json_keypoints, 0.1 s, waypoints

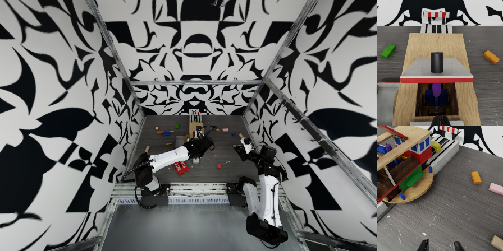R 214 -260 241, 75 48 -46, 53 -85 0, 20. L 299 2 247, 86 -7 -51, -6 -100 4, 0. Camera -116 79 904, 62 -1 -78, -1 -100 1
{"right": {"points": [123.8, -316.8, 295.3, 203.5, -242.8, 240.6, 224.9, -276.7, 240.7]}, "left": {"points": [195.4, 10.2, 308.0, 298.0, -8.2, 247.6, 299.2, 11.7, 246.9]}}

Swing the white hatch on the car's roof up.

{"right": {"points": [124.5, -316.2, 295.8, 204.0, -242.0, 241.2, 225.5, -276.1, 241.2]}, "left": {"points": [197.4, 11.3, 297.8, 300.5, -3.7, 237.4, 301.4, 16.3, 237.3]}}
